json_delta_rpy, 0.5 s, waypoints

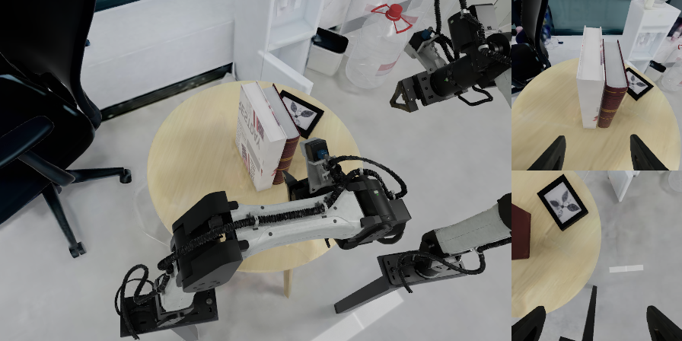R 318 -275 286, 40 12 -91, 26 -97 -2, 94. L 180 12 261, 89 16 -43, 21 -98 7, 60. Camera -136 211 879, 46 -16 -87, -18 -98 8

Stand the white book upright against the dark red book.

{"done": true}
